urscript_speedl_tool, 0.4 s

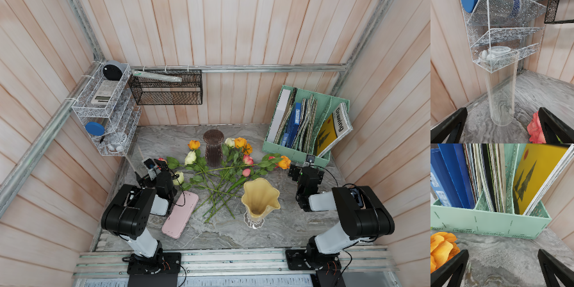R 424 800 510, 40 32 86, 92 -13 -37, 92. L -314 748 478, -70 5 72, 72 3 70, 92. Camera 895, -1 77 63, 100 1 0

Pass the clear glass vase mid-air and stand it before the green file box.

speedl(in_tool([0.000, 0.000, 0.000, 0.00, 0.00, 0.00]), a=5) # right
rq_move(0) # right
speedl(in_tool([-0.001, 0.001, -0.001, 0.00, 0.00, 0.00]), a=5) # left
rq_move(0) # left
